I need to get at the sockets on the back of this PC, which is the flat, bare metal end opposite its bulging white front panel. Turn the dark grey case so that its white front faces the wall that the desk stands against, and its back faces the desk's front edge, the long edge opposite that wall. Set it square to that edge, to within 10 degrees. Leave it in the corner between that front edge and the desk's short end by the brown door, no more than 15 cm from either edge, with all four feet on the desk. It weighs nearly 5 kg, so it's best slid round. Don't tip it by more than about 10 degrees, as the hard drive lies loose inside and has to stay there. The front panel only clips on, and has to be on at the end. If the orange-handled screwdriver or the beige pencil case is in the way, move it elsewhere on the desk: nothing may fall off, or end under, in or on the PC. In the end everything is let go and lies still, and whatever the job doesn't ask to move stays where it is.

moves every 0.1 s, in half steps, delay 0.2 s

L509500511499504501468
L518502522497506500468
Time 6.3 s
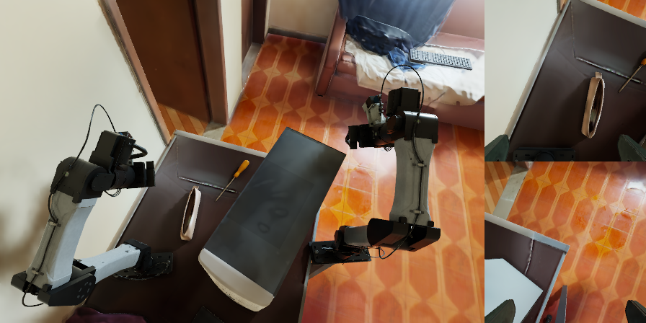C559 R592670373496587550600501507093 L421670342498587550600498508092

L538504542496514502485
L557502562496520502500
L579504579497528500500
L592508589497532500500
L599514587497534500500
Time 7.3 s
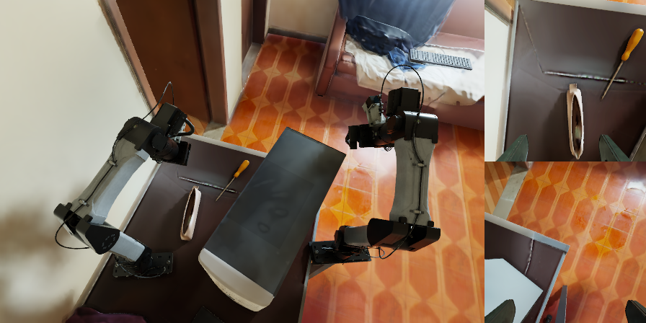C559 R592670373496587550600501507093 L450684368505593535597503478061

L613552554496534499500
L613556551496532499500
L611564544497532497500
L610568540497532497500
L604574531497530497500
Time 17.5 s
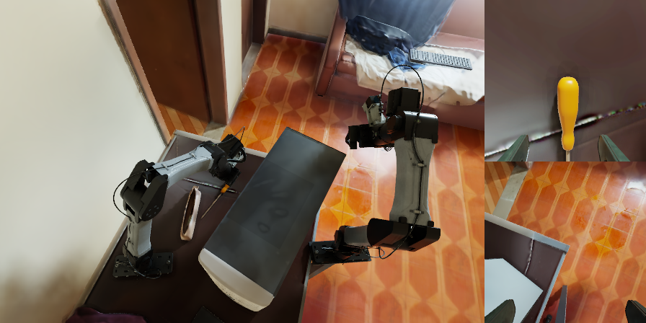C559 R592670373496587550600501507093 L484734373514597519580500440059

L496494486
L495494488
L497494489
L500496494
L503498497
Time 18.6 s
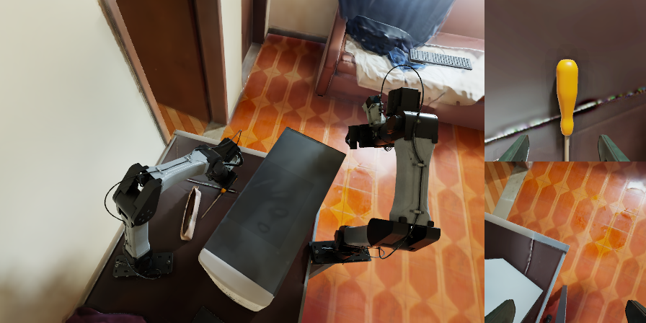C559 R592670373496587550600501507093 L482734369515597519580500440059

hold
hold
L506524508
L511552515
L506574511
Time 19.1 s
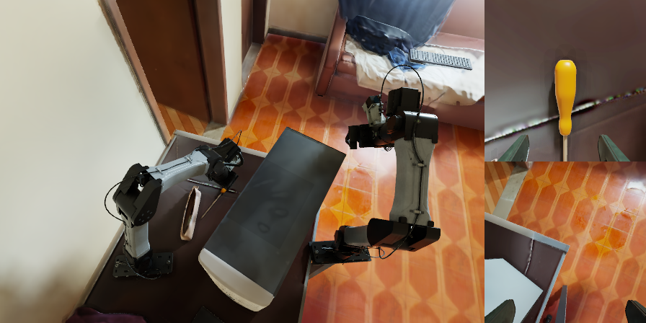C559 R592670373496587550600501507093 L483733370516596521580499441059

L497594503492500509500
L491590498491500510500
L490574496491500510500
L490554496492500509495
L488544495493500507495
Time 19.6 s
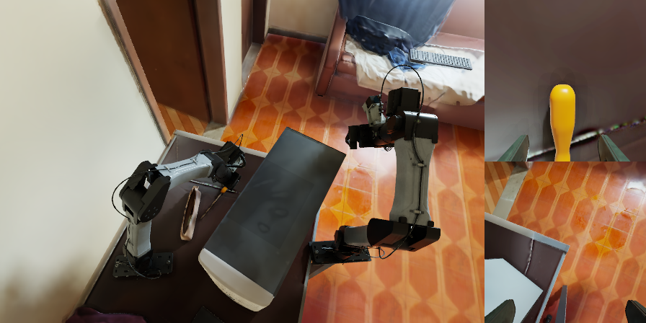C559 R592670373496587550600501507093 L486742373519595523580499441059

L488538495493500507492
L488536492492500509492
L488536492492500509492
L488536495493500507492
L490528493493500507492
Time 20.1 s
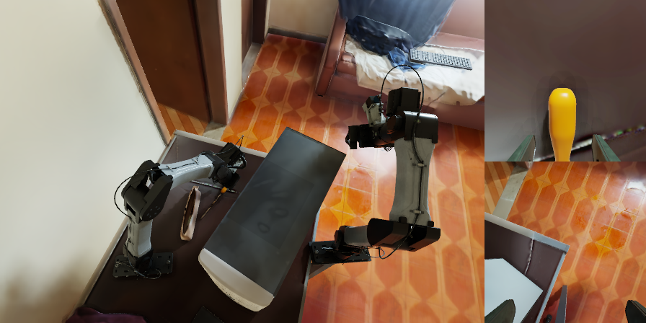C559 R592670373496587550600501507093 L486744373518596523580499441046

L493516496496500504492
L494508497499500504492
L496504499500500503492
L497502500500500503492
L497502500499500501492
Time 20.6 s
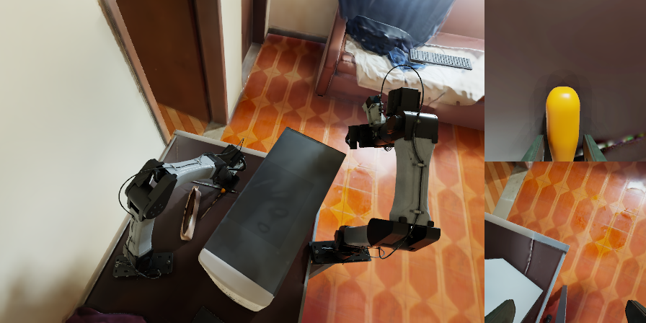C559 R592670373496587550600501507093 L485747372516597520580499441032

L497502500500500500492
L501498501501500499492
L501498501501500499492
L501498501501500499495
L501498501501500499495
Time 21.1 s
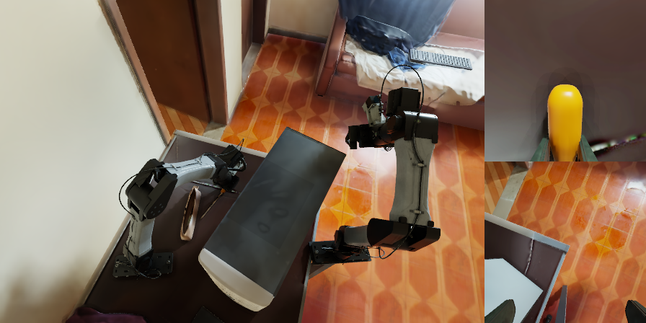C559 R592670373496587550600501507093 L484747372515597520580500441023

L501484501501500499506
L500468500
L501438501
L504408504
L514410515508500494500
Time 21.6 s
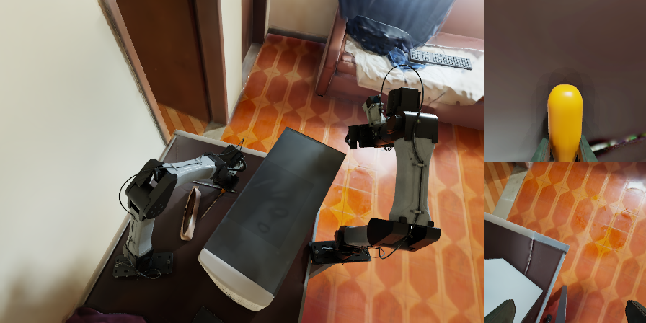C559 R592670373496587550600501507093 L483747371513597518580500441023

L527418527515500486500
L521438524514500488500
L515452516509500490500
L515452516508500491500
L515454516508500491500
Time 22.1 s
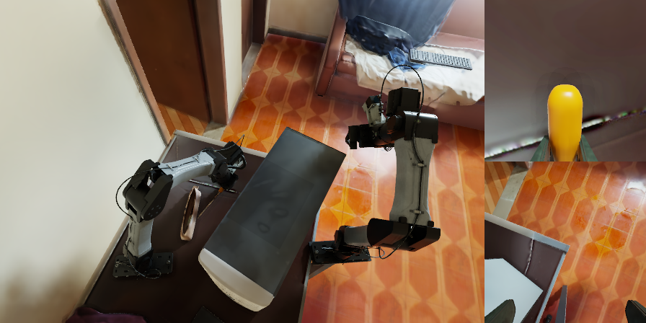C559 R592670373496587550600501507093 L482742370511598516580501441023

L516458515508500491500
L510470509507500493500
L504486504
hold
hold
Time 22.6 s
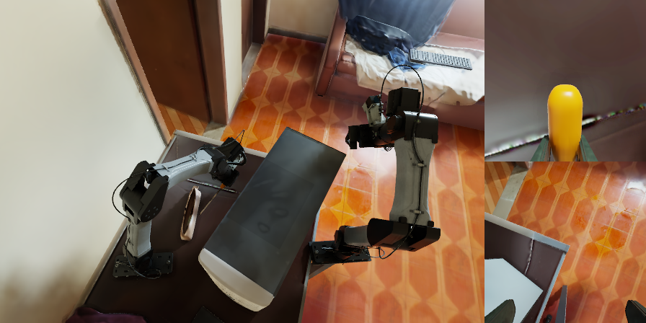C559 R592670373496587550600501507093 L484736372515597520581500441023

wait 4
L491486513497500503500
L480470528496498504500
L458472546493494507500
L438488554490492508500
L426508552486492512500
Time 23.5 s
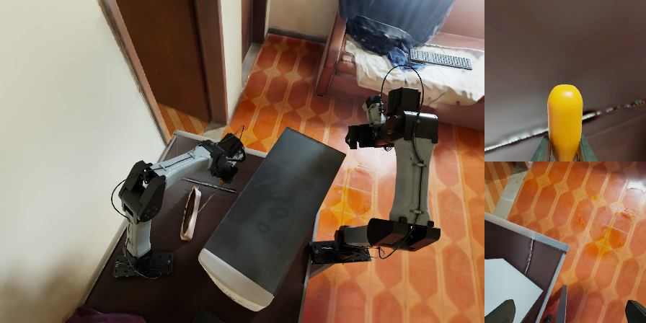C559 R592670373496587550600501507093 L483730374514597520581500442023

L448522531486498509500
L452526529488500508500
L446526533486498506500
L431526543485496508500
L446526533488496505500
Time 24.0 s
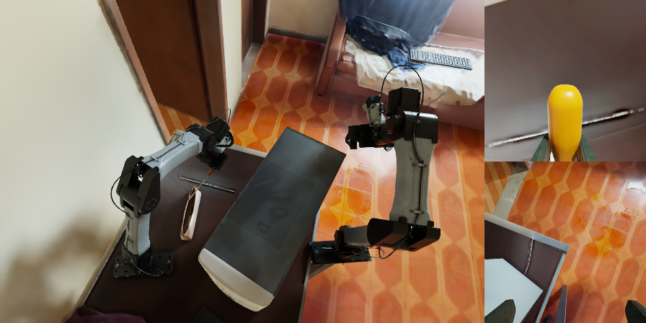C559 R592670373496587550600501507093 L470726385509598517585501447023

L451530531489498503500
L448530534490498502500
L437534546490496502500
L448534531490496502500
L452536532492498500500
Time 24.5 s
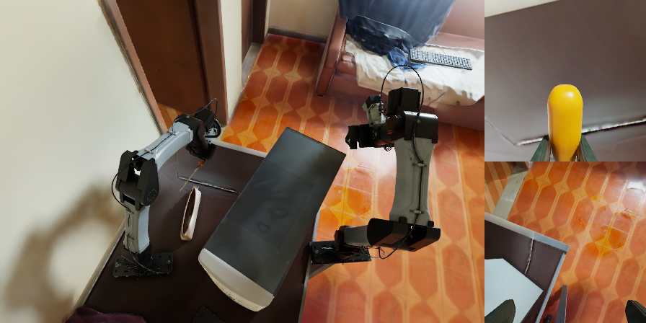C559 R592670373496587550600501507093 L460726393508599515587501451023

L451536537494498497500
L443540548497498497500
L454538536
L457542539499498499500
L456544543500498497500
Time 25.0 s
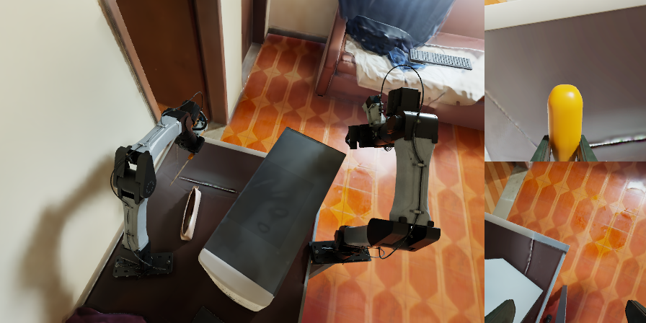C559 R592670373496587550600501507093 L447728403508598516590500456023

L448550555503498494500
L455546538
L461552532499498499500
L469556529500500497500
L472560528500500497500
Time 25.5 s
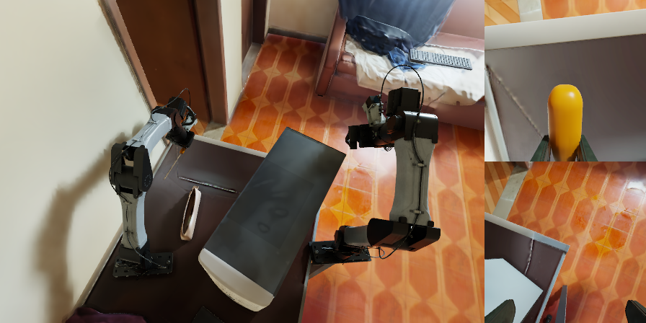C559 R592670373496587550600501507093 L438732412509597521591500459023

L474554514
L480558504493500499500
L489562501493502499500
L491566498493502499500
L487572488489502501500
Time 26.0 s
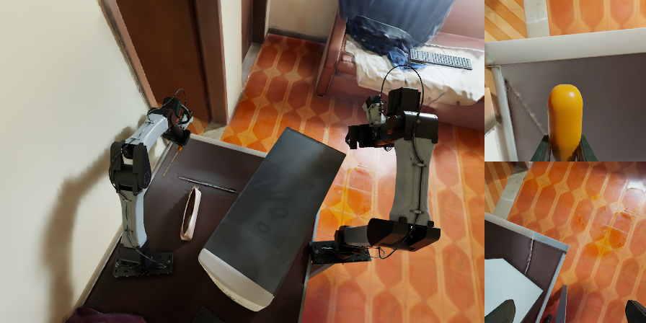C559 R592670373496587550600501507093 L434735419510596528592502460023

L488572481486500501500
L490572478484500499500
L492572479484500499500
L492572479484500499500
L492570476486500501500
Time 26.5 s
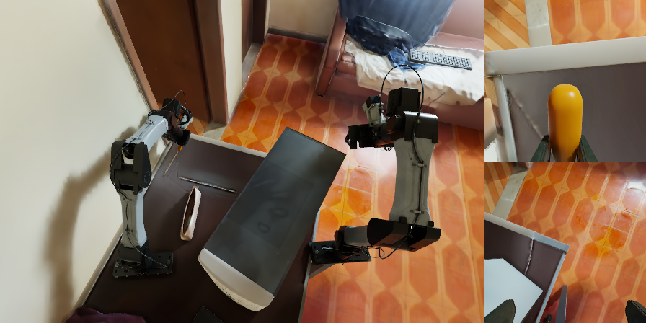C559 R592670373496587550600501507093 L434738420511595529592502460023

L492566476486500501500
L493562475486500501521
L493556478487500499521
L492556476486500501512
L493554475486500501500
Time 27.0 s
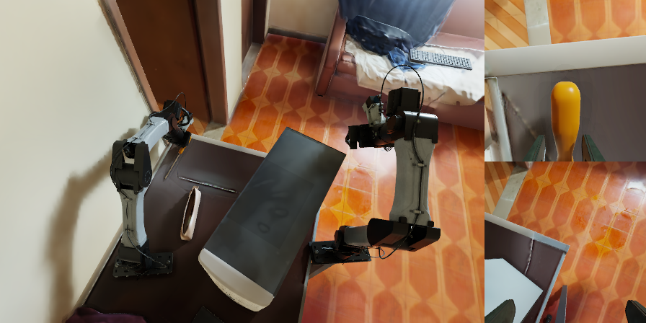C559 R592670373496587550600501507093 L434740420511595529592502460038

L492554476486500501500
L493548481487500499500
L495532488492502500500
L498512493
hold
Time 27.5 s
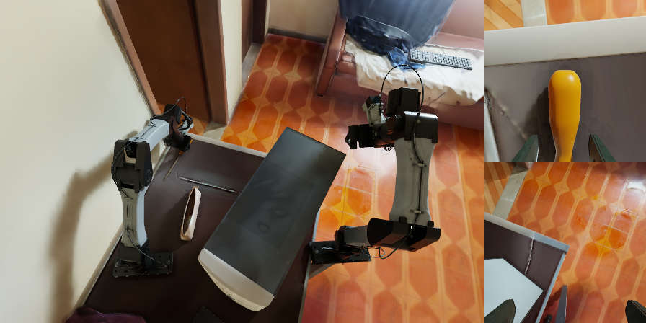C559 R592670373496587550600501507093 L432747417510597523592500460044

hold
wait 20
L503478500
L506460497
L519430479500498508500
L534400471505496515500
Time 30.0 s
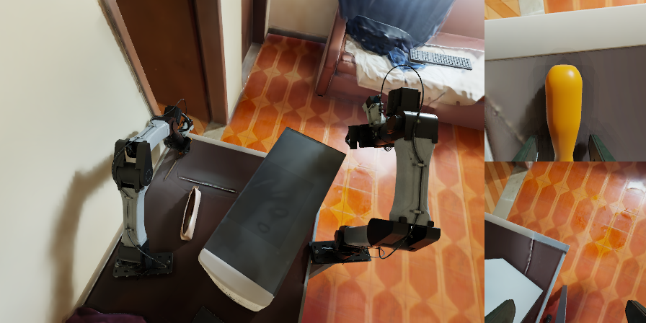C559 R592670373496587550600501507093 L432748415510597520591499459044

L554390449513494525536
L564398429516490533536
L553426397513484536516
L536454382510480536500
L515470373511474529500
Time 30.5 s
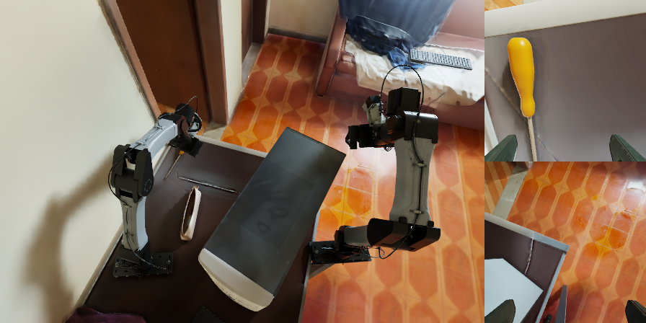C559 R592670373496587550600501507093 L444732404500597523590510457079

L503470374512472522500
L495468371509470511500
L492470372506468500500
L486480369497464489500
L486490366488464481500
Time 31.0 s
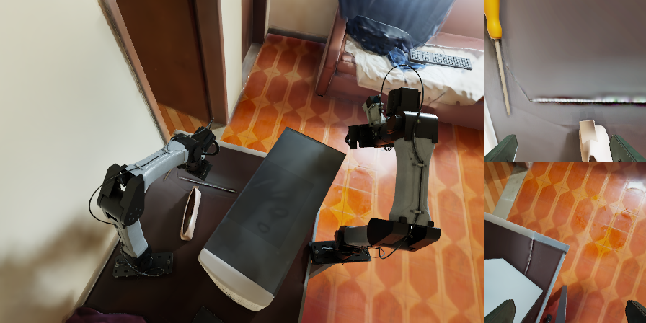C559 R592670373496587550600501507093 L450726372485596524591523465079

L489500377482464475500
L495508386476466473500
L501516409476470476500
L503522425478474480500
L504524450482482487500
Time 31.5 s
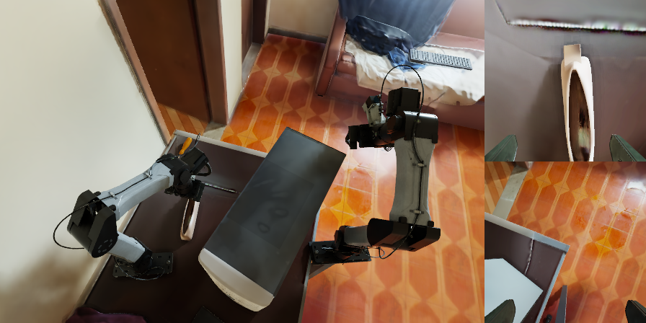C559 R592670373496587550600501507093 L447725348494599513598508481079

L504522469488488492500
L505514486494492495500
L504506493497494497500
L503500497
hold
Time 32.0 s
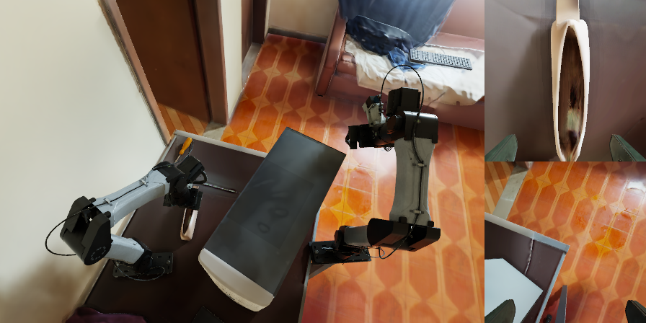C559 R592670373496587550600501507093 L447728341500600505599501487079

hold
hold
L506530503
L510558507
L503554500
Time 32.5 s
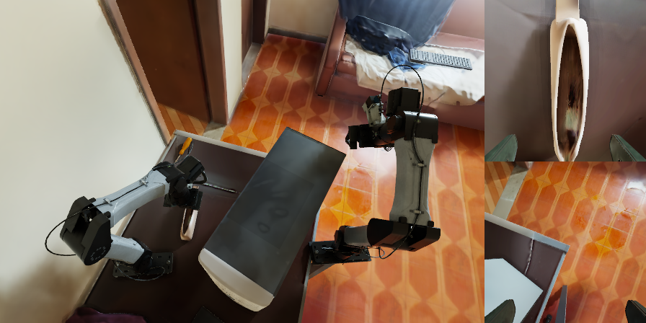C559 R592670373496587550600501507093 L447729342501600506599500488079

L495564493493502507500
L496566499496502504500
L494556495495502506500
L491546492493502507500
L494536497496502504500
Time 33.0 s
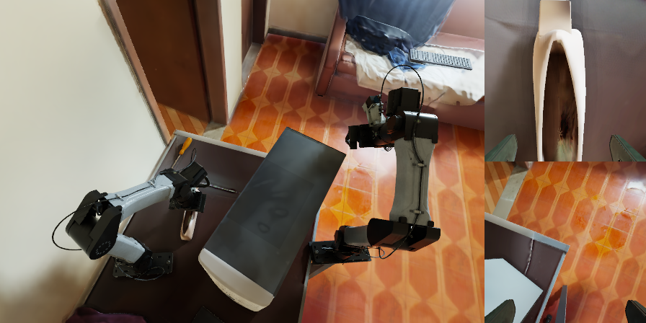C559 R592670373496587550600501507093 L449741343502600507599499489079

L494530497496502504495
L491520495495502506495
L494514497496502504492
L494512497496502504492
L494512497496502504492
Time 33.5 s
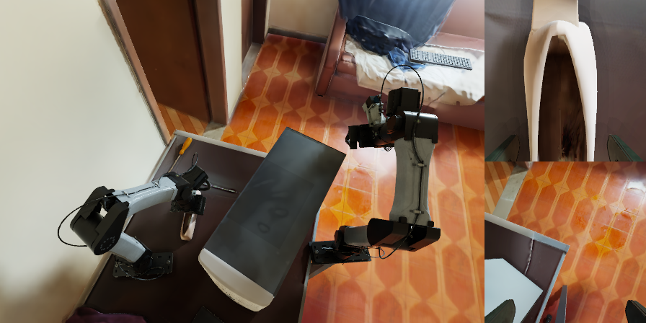C559 R592670373496587550600501507093 L449744343501600507599499489072

L494512497496502504492
L496508499497502503492
L497504500499502501492
L497502500499500501492
L499502499499500501492
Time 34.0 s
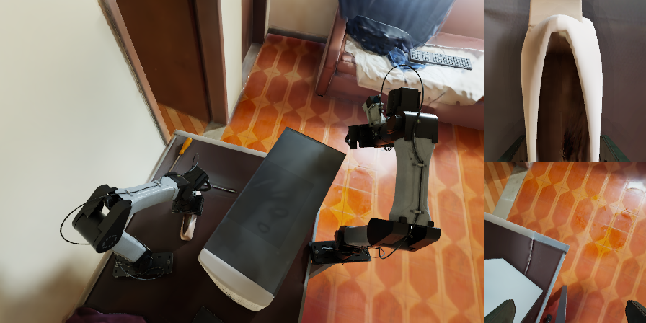C559 R592670373496587550600501507093 L449745342500600505599501488057

L500500500500500500492
L500498500500500500492
L500498500500500500492
L500498500500500500492
L500498500500500500492
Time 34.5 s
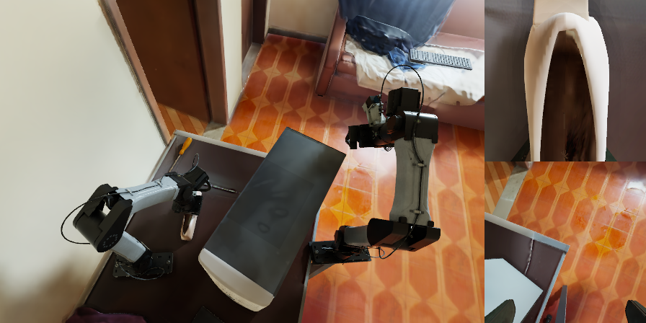C559 R592670373496587550600501507093 L448746342500600505599501488042

L500498500500500500492
L500498500500500500492
L500498500500500500492
L500498500500500500495
L500498500500500500495
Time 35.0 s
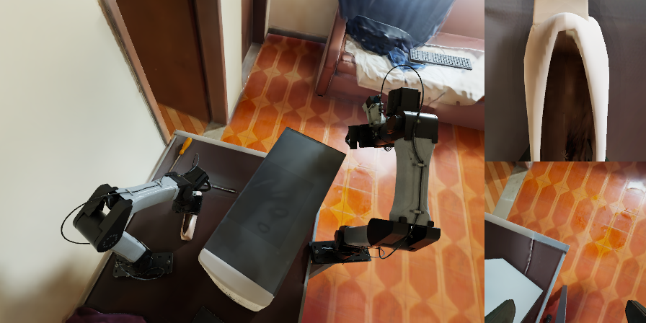C559 R592670373496587550600501507093 L448746342500600505599501488036

L501486501500500500506
L500472503
L503452506
L509434514507500495500
L518442522511500491500
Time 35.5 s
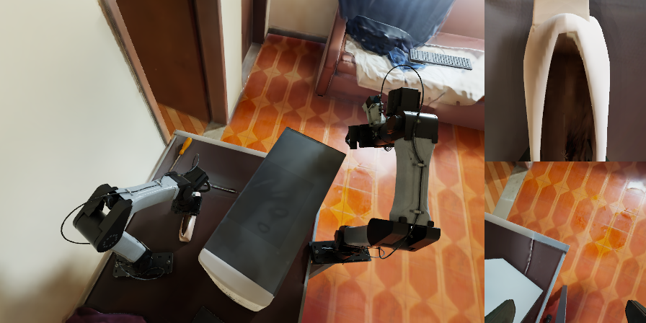C559 R592670373496587550600501507093 L447744340496600501599504488036

L518458525514500491500
L514476518508500494500
L511480515507500495500
L511480515507500495500
L512480516508500494500
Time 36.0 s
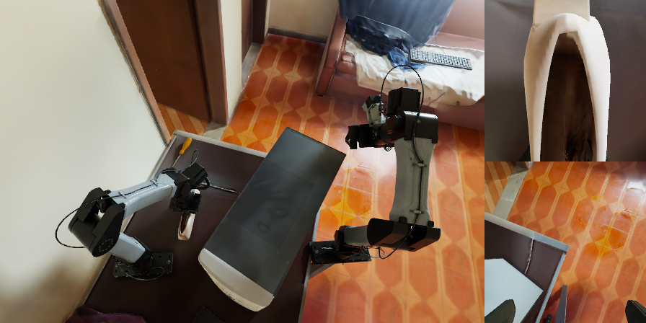C559 R592670373496587550600501507093 L447739341498600502599502488036

L509482514507500495500
L506488508
L503494506
hold
hold
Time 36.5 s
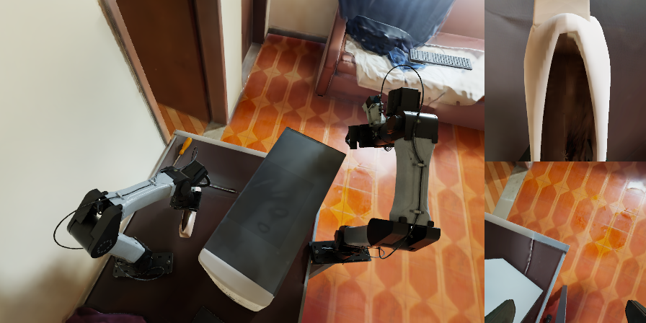C559 R592670373496587550600501507093 L449737343500600505599500488036

hold
R484478499507500501460 L474500498499500499500
R467456497514500502460 L450502498498500496500
R450436493520500505460 L426504498
R443422486526502507460 L414518487493504499500
R442418480526504510460 L413524483490508499500
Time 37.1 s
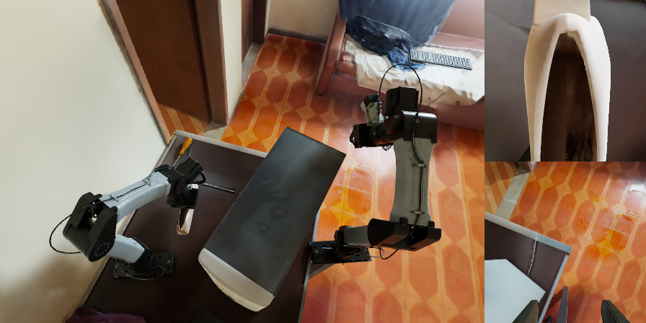C559 R588667374494585552600502509042 L443734345502600509600498490036

R459436482520506507478 L435522482490510499500
R459444479518506510500 L440522480490512499500
R451446474516504512500 L434524481490510499500
R442438469518502516500 L421526480492508500500
R459444474516504515500 L441524479492510500500
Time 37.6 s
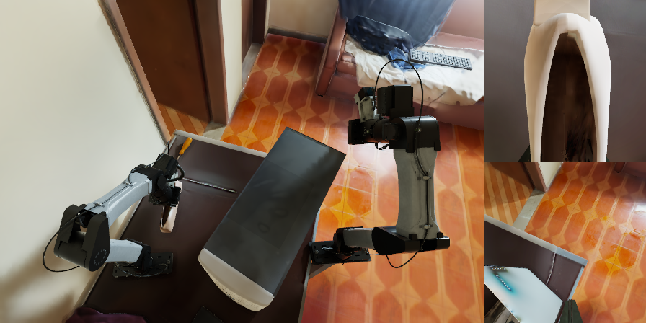C559 R576656371487577562599506513000 L427735347502600508600499491036

R462450468515504516500 L452524478492512500500
R453452463512500519500 L453526477492510500500
R442450456511496521500 L448530474493506499500
R461456465511500518500 L462528476493506499500
R463460461508498518500 L475530480496508499500
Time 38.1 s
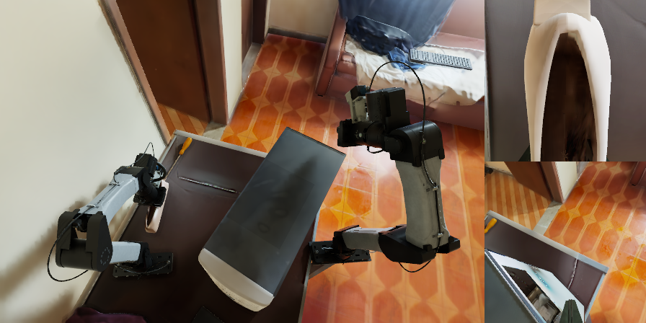C559 R563647364476570567597514520000 L414737346500600507599500490036

R458462454505496521500 L481536483496506499500
R446458446505492524500 L479540478494504497500
R465464458505496521500 L483536477493502499500
R468468455504496520500 L493534478491502498500
R465470447501492520500 L499536480491502498500
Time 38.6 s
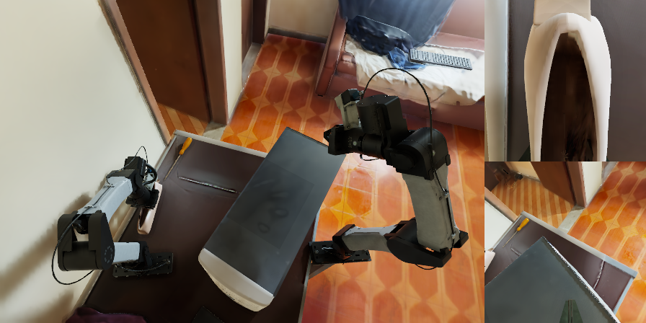C559 R552642356463566565593523530000 L409739346500600508599501488036

R456468439501488523500 L502538480491502498500
R474472455501496520500 L502538477490500496500
R478474453500496521500 L502534477490500496500
R473472446498492523500 L503530479491498498500
R465472434497486524500 L503530479490498496500
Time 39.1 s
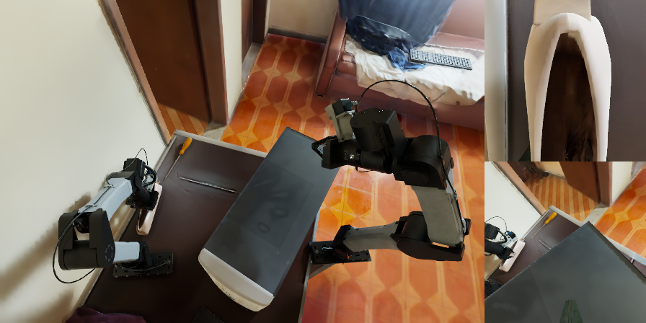C559 R541639344447562558585533541000 L408741346500600509599502486036

R479476457498494520500 L503530479490498496500
R482478457497494519500 L503528479490498496530
R482480446497488519500 L503526479491498498530
R475480435495484520500 L503526479491498498516
R481482432494484522500 L503524479491498498500
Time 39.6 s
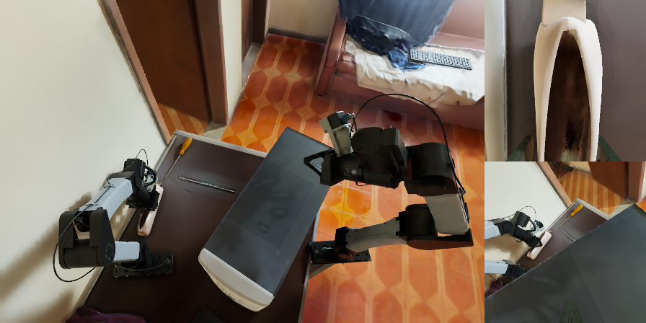C559 R533636329432557547573543553000 L408742346500600509599502486065

R482488433494484522500 L503518481493498496500
R485494438494486519500 L502508489
R488496438492486517500 L504490496
R492496434492486517500 L504476498499500499500
R492496437492486517500 L504464504
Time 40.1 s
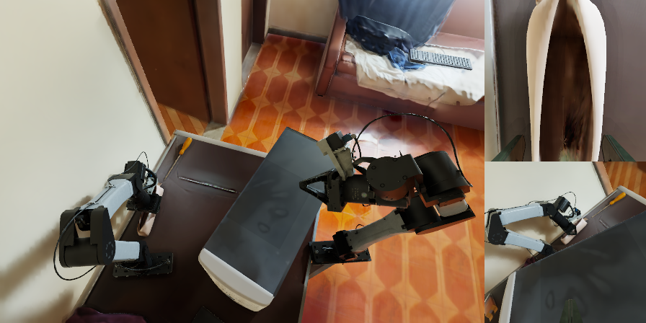C559 R529633312417548528553554565000 L408744344500600506599501486066

R495502437492488517500 L511442518509500502500
R497506435491488516500 L517424526515500508500
R499508432490488518500 L520414526516498509500
R501504460494496513500 L511436523515496508500
R504512460495498512500 L512438519516494509500
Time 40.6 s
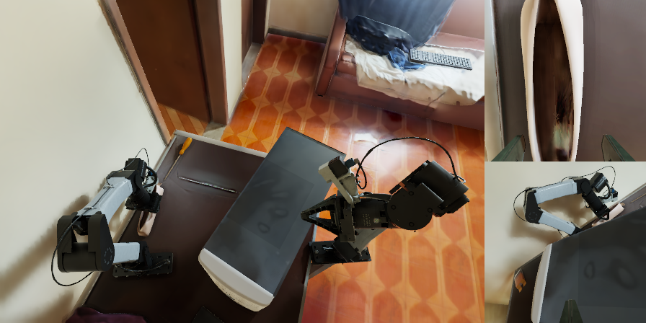C559 R528633293408539507533564570000 L411736342499600504599501484066

R504514450494496513500 L518434510516496512500
R504522436494492513500 L523422513521496513500
R503516457495498509500 L515434516519494512500
R506522460498500509500 L515436513520492510500
R509528451495500512500 L519432506522490509500
